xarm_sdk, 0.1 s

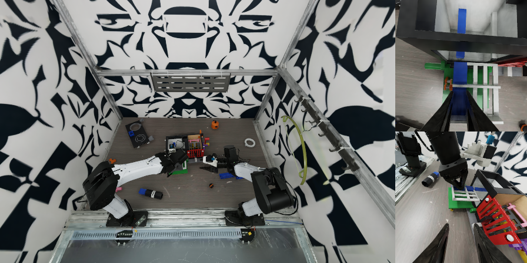R 259 -84 121, 14 93 -35, 97 -5 24, 43. L 271 78 93, 49 4 -87, 11 -99 2, 25. Camera -129 -46 891, 63 -2 -77, -1 -100 1
right.set_servo_cartesian([258.7, -84.5, 120.7, 145.5, -64.8, 118.8])
right.set_gripper_position(401)
left.set_servo_cartesian([270.6, 77.9, 92.7, 178.7, -29.7, 6.9])
left.set_gripper_position(230)

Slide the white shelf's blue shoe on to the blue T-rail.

right.set_servo_cartesian([258.7, -84.5, 120.7, 145.4, -64.8, 118.9])
right.set_gripper_position(400)
left.set_servo_cartesian([273.1, 77.7, 94.9, 178.8, -30.3, 6.6])
left.set_gripper_position(0)
